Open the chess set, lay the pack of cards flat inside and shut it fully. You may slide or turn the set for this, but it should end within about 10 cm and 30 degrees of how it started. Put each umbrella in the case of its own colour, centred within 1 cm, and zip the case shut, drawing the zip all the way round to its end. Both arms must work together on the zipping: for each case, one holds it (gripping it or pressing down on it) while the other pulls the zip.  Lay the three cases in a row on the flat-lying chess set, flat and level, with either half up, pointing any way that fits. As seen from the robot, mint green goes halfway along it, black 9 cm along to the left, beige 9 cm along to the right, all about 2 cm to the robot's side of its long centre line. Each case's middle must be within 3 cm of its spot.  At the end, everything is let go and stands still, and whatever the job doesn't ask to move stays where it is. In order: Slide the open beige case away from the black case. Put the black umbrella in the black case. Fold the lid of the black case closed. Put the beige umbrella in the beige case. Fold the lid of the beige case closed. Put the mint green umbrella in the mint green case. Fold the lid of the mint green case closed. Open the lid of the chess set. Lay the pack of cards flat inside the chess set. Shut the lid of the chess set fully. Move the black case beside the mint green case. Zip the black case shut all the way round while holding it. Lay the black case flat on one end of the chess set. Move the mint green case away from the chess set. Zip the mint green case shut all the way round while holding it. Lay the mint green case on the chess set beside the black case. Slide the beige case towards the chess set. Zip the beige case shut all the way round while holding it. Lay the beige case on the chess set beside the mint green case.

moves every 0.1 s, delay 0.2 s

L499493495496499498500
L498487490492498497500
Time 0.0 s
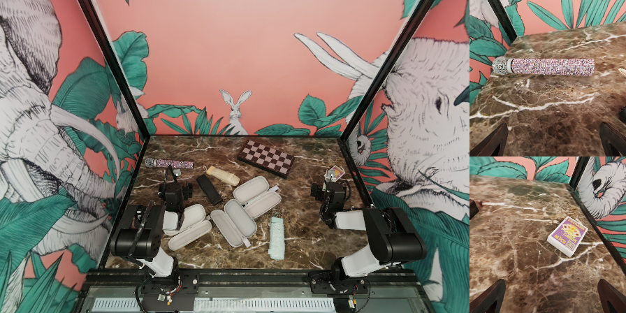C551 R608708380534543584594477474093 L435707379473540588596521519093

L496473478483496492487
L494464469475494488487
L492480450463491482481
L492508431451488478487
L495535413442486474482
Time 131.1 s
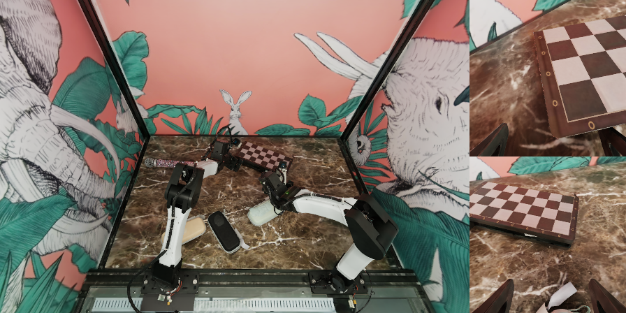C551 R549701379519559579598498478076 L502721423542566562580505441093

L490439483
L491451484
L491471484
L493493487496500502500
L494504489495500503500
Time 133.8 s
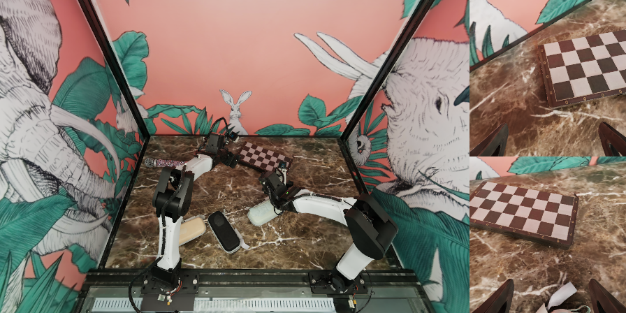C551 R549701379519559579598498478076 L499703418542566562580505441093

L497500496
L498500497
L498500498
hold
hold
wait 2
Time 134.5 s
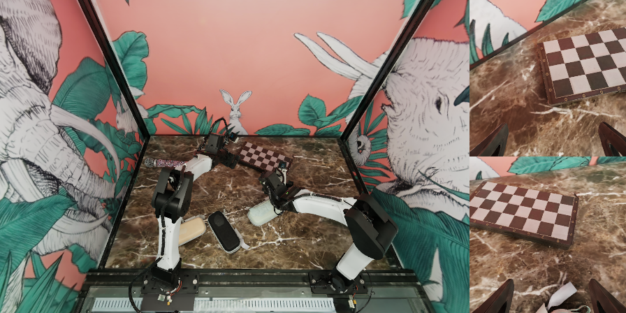C551 R549701379519559579598498478076 L499703417542567562580505440093

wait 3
R493498493500497500500 L494497496500499501500
R487496486501494500500 L487494491499497501500
R472493469502487500500 L473488480497494501500
R460487457504481501500 L462482473496491502500
R450481447506476503507 L451479463495489502500
R446478443508474504507 L446478458494487502500
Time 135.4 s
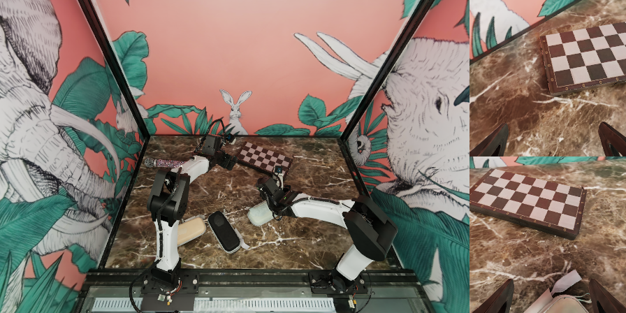C551 R542704370511561579599494490076 L492700411538569562582505443093

R447482440508473504507 L445483453492486501500
R448485439508474504500 L446487451490485501500
R450486439508474505505 L447493448489485501500
R451485439508475506500 L448497445488485501500
R455492439508475507500 L449500442487485501500
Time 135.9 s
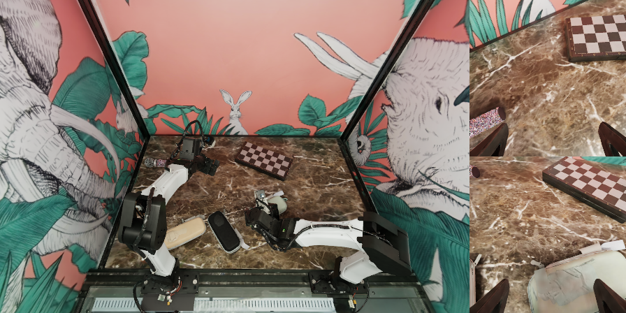C551 R519702342478557579595495530087 L469687393526572565590505458093

R456498440507476507500 L449502440487486500500
R464505450506480507500 L452504440487486500500
R468509460505484507500 L455506439486487499500
R478506476504490506505 L466508448487490498500
R484499486503494506505 L475510456488493498500
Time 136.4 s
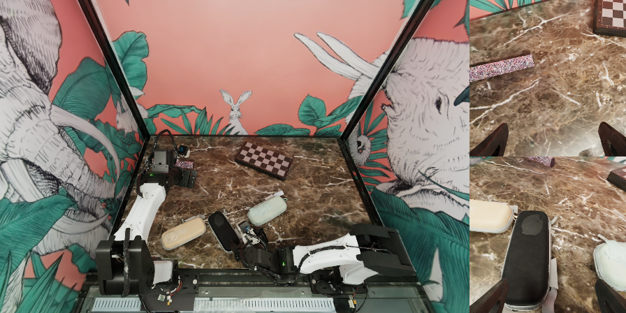C551 R504707317451552570580495559089 L447682370512577563597503477093

R488491495503498507500 L488512470489497498500
R492491499502499506500 L496513480491500498500
R495493500502500504500 L501511490493501497500
R497495500 L503509495495501498500
R498495500 L504507498496501498500
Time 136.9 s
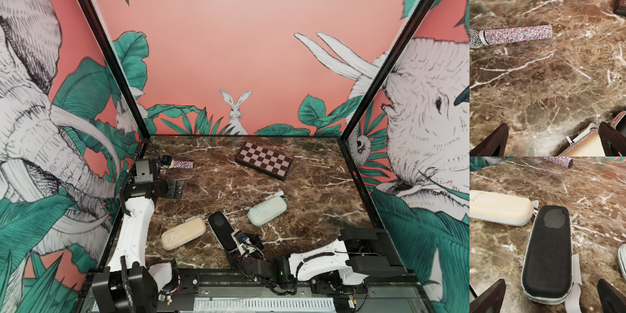C551 R500708313446549568577497563093 L438683359507582557599502486093

R498495500 L504506499497502498500
R498495500 L503506499497501498500
R498495501 L504506500497501498500
R498495500 L503506500497501498500
R498495500 L503505500498501498500
R498495500 L503505500498501498500
R498495500 L504506500497501498500
R498495500 L503505500498501498500
R498496501 L503505500498501498500
R499497501 L503505500498501498500
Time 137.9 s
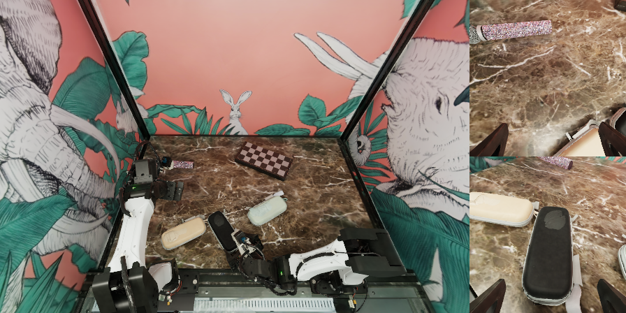C551 R500707313446548569577497563093 L439683358507582556599502485093

R500498501 L503505501498501498500
L503505501497501498500
L503505501497501498500
L503505501497501498500
L502505501
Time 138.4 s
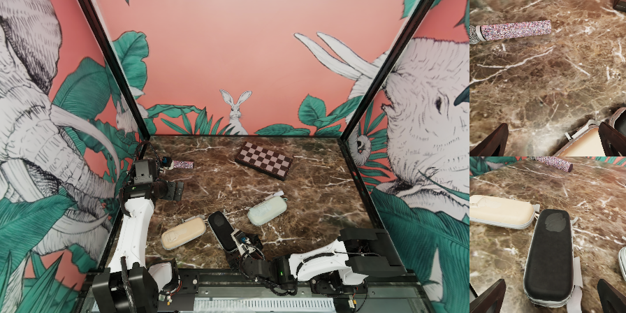C551 R500707313445547569577497563093 L439683358508582556599501485093

L502505501
L502505501
L502505501
L502505501
L502505501
L501504501
L501502501
hold
L500498502
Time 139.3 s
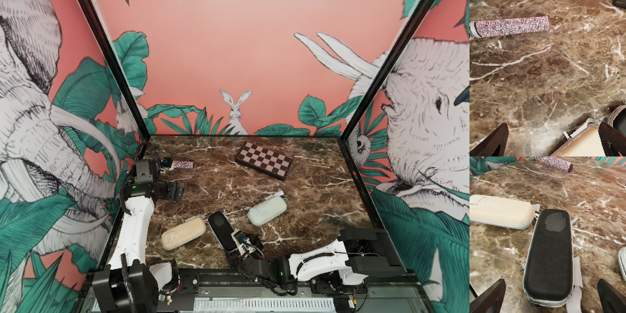C551 R500707313445547569577497563093 L439685358509584554599499484093

L500498502
R495508504500499500500 L500498502
R491517508 L500498502
R488527510499497500500 L500498502
R489531509499497499500 L500498502
R489522504498496501500 L500498502
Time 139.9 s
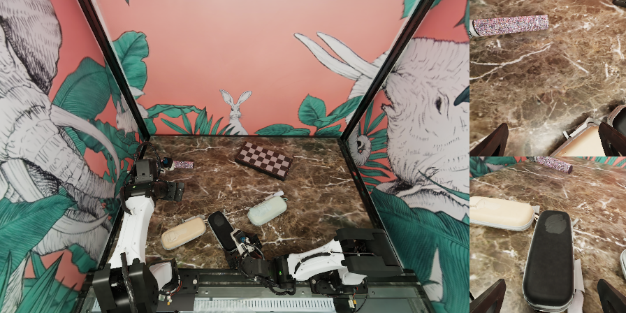C551 R498710316446547570578496563093 L439685358509584554599499484093

R488516500498496502500 L500498502
R489514499498496502500 L500497502
R491516500499497501500 L500497502
R493516500499497501500 L500497502
R494514500 L500497502
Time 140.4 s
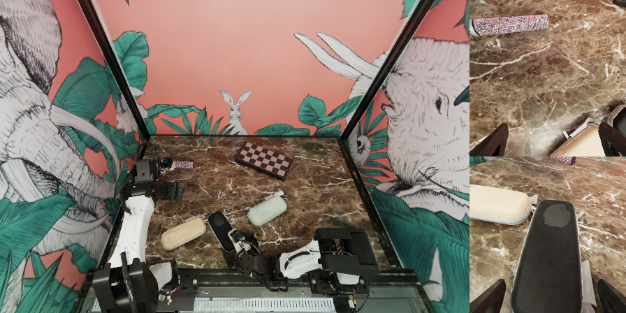C551 R496718318445547569577496564093 L439685358509584554599499484093

R494513499498498501500 L500497502
R495513499 L500497501
R495514499 L500497501
R495512500 L500498501
R495509499 L500498501
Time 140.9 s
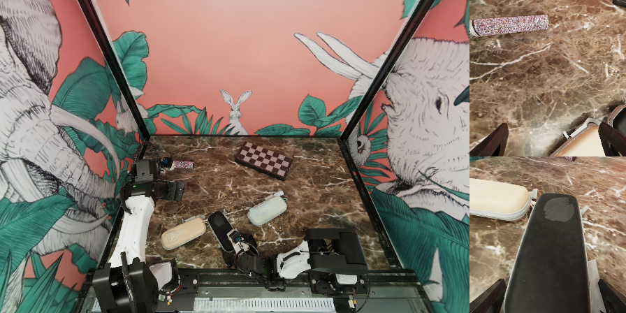C551 R496721318444546569577497564093 L439685358509584554599499484093

R495506499 L500498501
R495506498498497500460 L500498501
R496506498498497500460 L500498501
R496506498498498499460
R497506498498498499460
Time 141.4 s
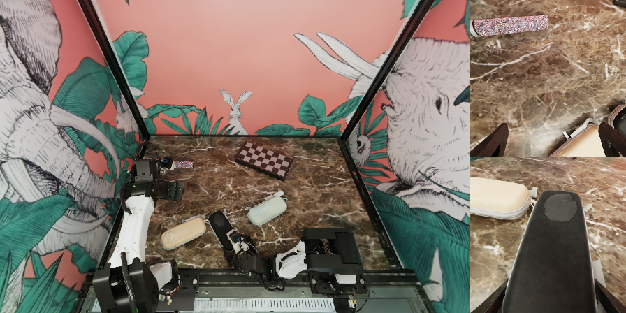C551 R495721319444546569577497564077 L439685358509584554599499484093

R497507498498498499460
R497507498
R497507498
R497506498
R497506498
R497506498
R497506498
R497506498
R497506498
R498506498
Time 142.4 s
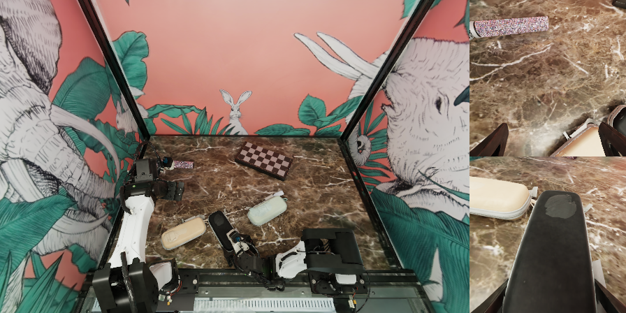C551 R495721319444546569576497564077 L439684358509584554599499484093

R498506498
R499497498 L508502499499507502500
R499488498 L516504498498515505500
R500467498 L531508495495528508490
R500446498 L544511493493539511490
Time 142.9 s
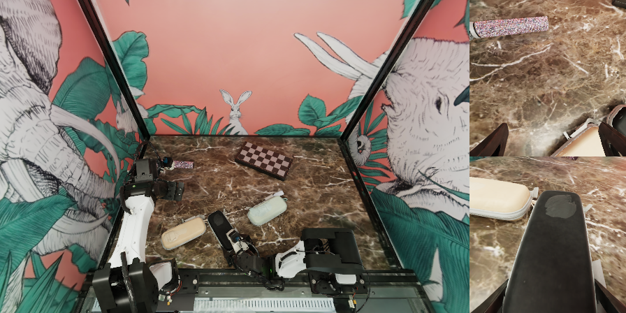C551 R495721319444546568576497565077 L440685358510584554598501481093

R510437501497494497490 L550515489492546512488
R517432507496489497490 L551517486492549513493
R539451512494477493490 L550518484493551513489
R558474512492466489490 L550519483493552512492
R572496501494455493490 L550519481494553511489
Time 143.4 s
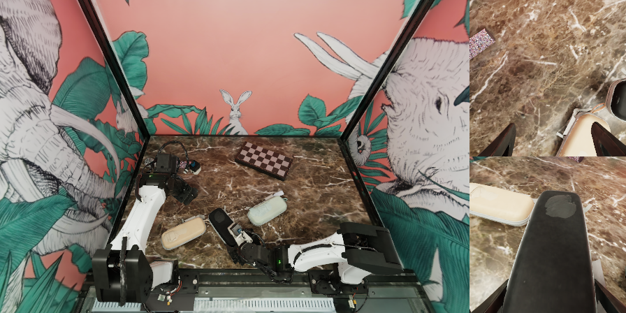C551 R504704323440557556566497575077 L463690356525591534567509426072

R572505487496447500490 L549519480494553510493
R554507473502446512490 L549517478494553509489
R534502467508446523490 L548515477494554508492
R515506467509458521490 L547512475494554506489
R503509468507468516490 L545511473494554505493
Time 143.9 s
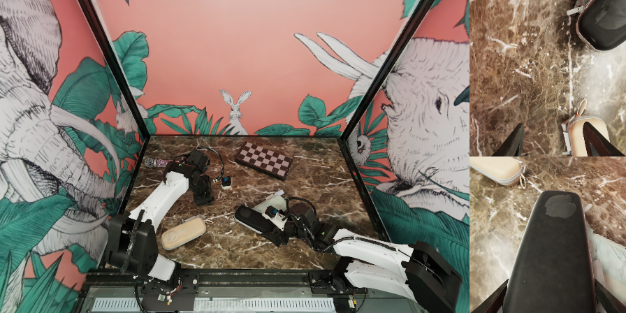C551 R533709328424560526535503594077 L483695352529595512511509401057

R496514472505478510490 L543521471493553504490
R496518478502485507490 L541533469492552504493
R496516489504491506490 L532540470492545504492
R492507500509494509490 L524539474493538503495
R494510499507496507490 L514526482495526502500
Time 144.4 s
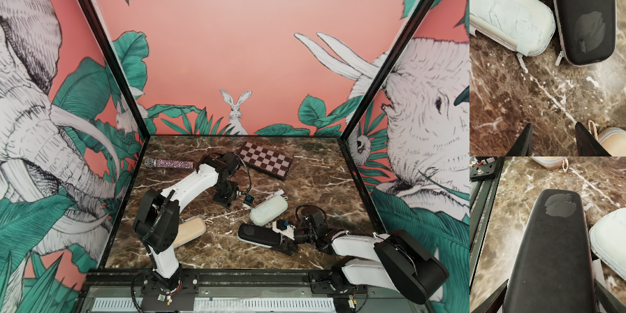C551 R536719319415553507511506599077 L503704345524597490447504415042

R496513498504497504490 L508515489497517500500
R499509497 L503506492497510500500
R502508496 L500504492497506500500
R504508495498501498490 L499504491496503501500
R504508494498501497490 L498505490495502502500
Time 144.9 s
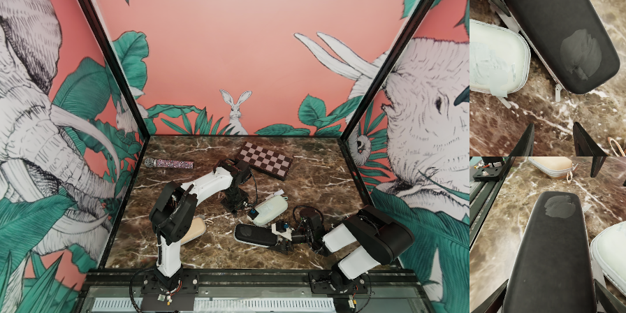C551 R533721320411545506506499600077 L507710343521597484430503429040

R504508494497501497490 L498505489495502502500
R504508494497501497490 L498505489495502502500
R505508494497502497490 L497505489495502502500
R504508494497501497490 L497505490495501502500
R504508494496501496490 L497505490495501502500
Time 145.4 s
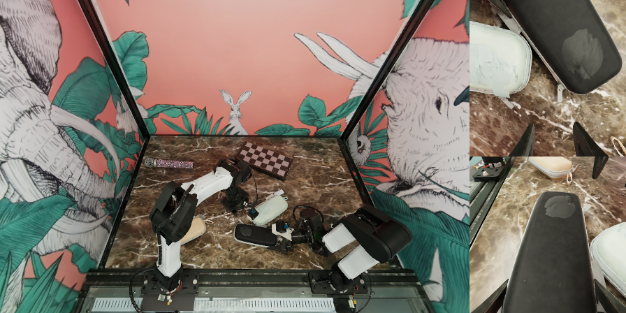C551 R533721320410544507506497600077 L508710343521597484429504430040

R504508494496501496490 L497505490495501502500
R504508494496502496490 L497505490495501502500
R505508495496502496490 L497505490495501502500
R505508495496502496490 L497505490495501502500
R504508495496501496490 L497504491496501502500
R504508495496501496490 L497502493497501502500
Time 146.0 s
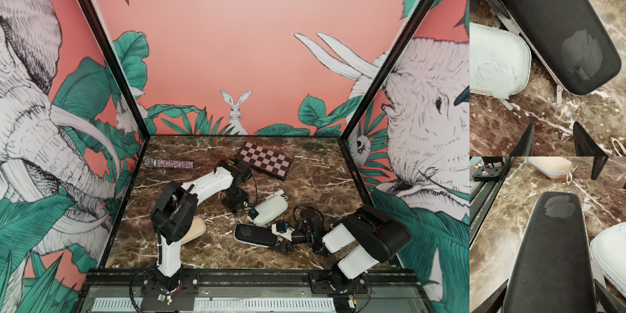C551 R534721320410544507506497600077 L508711342521596483429503430040

R504508495496502496490 L497501494497500502500
R504508494496502496490 L497501495
R505508495496502496490 L497501495
R505508495496501496490 L498501496
R505508495496501496490 L498500497
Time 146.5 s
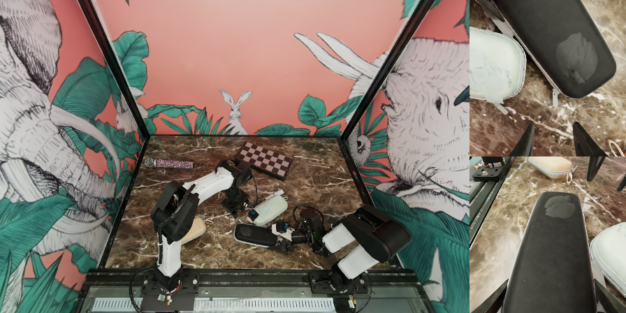C551 R534721320411544507506497600077 L507711341519596481428500430040

R504508494496501496490 L498500497
R504508494496501496490 L498500497
R504508494496501496490 L498500497
R504508494496502496490 L498500497
R504508494496501496490 L499500497
R505508495496502496490 L499500498
R505508495496502496490
R504508495496502497490
R504508495496502496490
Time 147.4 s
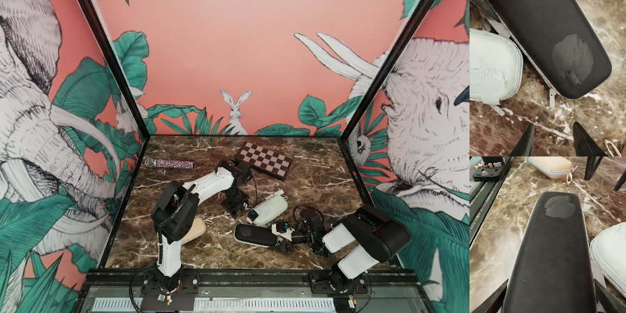C551 R534721320410544507506497600077 L507711340519596480428499430040

R504508496496501496490 L501507498500496500492
R503508497496501496490 L501515497500491500492
R502508498496502496490 L502520496500492500495
R501508498496501496490 L503519497501494499500
R501507499496502496490 L506514501502496498500
R501508499496502496490 L505512502502497498500
R501507499496502497490 L504511501502497499500
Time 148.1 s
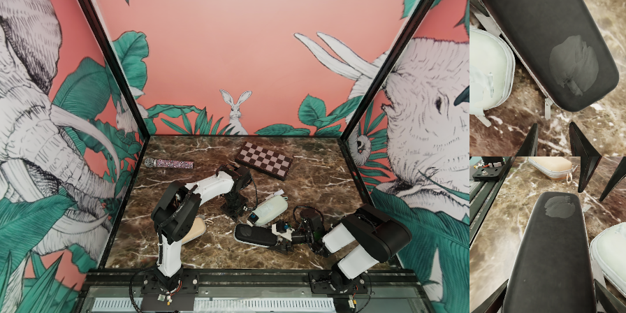C551 R533721320411544507506497600077 L507716338519596480432498427032

R501507499496502497490 L503512500
R502508498496501496490 L503513499
R502508498496501496490 L502514499
R502508498496502496490 L501512499
R502508498496502496490 L501509499
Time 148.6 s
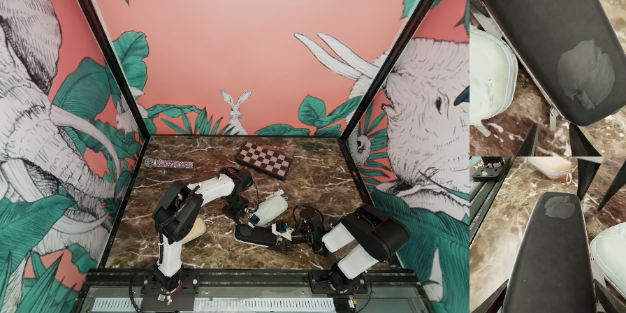C551 R533721321410544507506497600077 L508719339520596481433500426032

R502507498497502496490 L500507498
R502507498497502496490 L500506498
R502508498497502496490 L499505498
R502508498497502496490 L499505497
R502508498497502496490 L499505497
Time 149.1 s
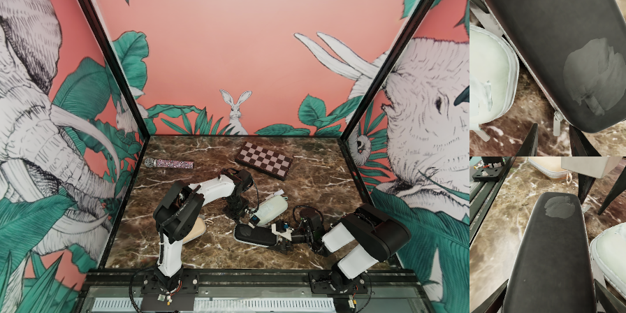C551 R533721321410544507506497600077 L509720339521596482433501426032

R502507498497502496490 L499505497
R502507498497502496490 L499505497
R502507497496501497490 L499505497
R502507497496501497490 L499504497
R502507497496501497490 L499503497
R502507498497502497490 L498503497
R502507498497502496490 L498501496
R502507498497502496490 L498501496
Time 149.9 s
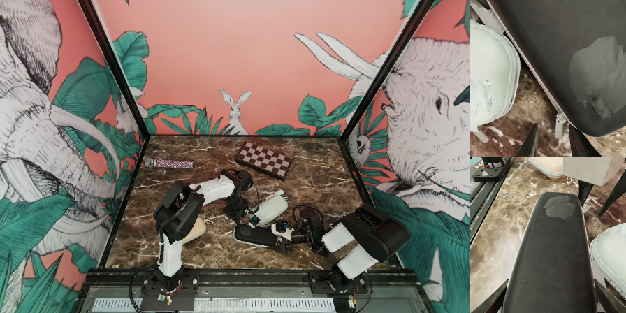C551 R533721321410544507506497600077 L509721339521596483434501425032

R502507498496501497490 L499501496
R502507498496502497490 L499501496
R502507498496502497490 L499500497
R503507498496502497490 L499500497
R503507498496502497490 L499500497
R502507498496502497490 L499500497
R503507498496502497490 L499500497
R503507498496502497490 L499500497
R503507498496502497490 L499500497
R503507498496502496490 L499500497
R503507498496502496490 L499500497
R503507498496502497490 L498500496498500501495
R502507498497502497490 L497500496498500501495
R502507498496502497490 L497500496499500500492
R503507498496502497490 L497500496499500500494
R503507498496502497490 L498500497499500500475
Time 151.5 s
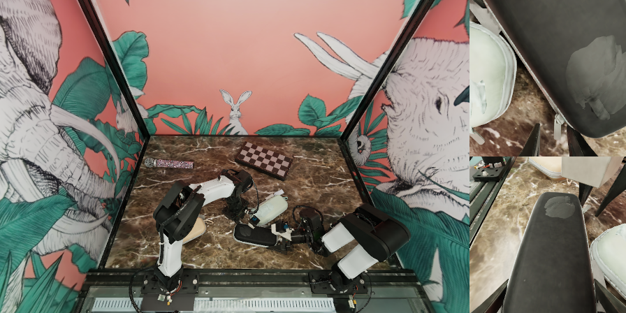C551 R533721320410544506506497600077 L508722339520596482434500425025

R503507498496502497490 L499499498500501499477
R503507498496502497490 L500498501501500499492
R503507499497502496490 L500498500
R503507499497502496490 L500498500
R503507499497502496490 L500498500
